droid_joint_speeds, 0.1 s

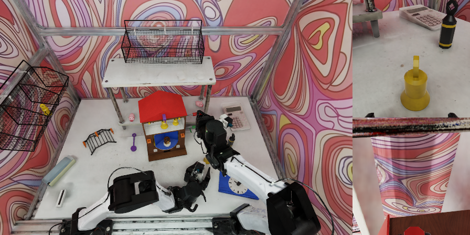R joints 27 72 40 23 15 91, 389 -163 262, 97 18 -14, -13 -3 -99, 14. L joints -77 137 65 57 -47 -11, 241 -183 47, 87 -47 -17, -47 -88 1, 57. Camera -123 -58 873, 63 -1 -78, -2 -100 -1

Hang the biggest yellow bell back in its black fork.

[0.00, 0.00, 0.00, 0.00, 0.00, 0.00, 0.87, 0.03, 0.05, 0.08, -0.04, 0.03, 0.01, 0.33]
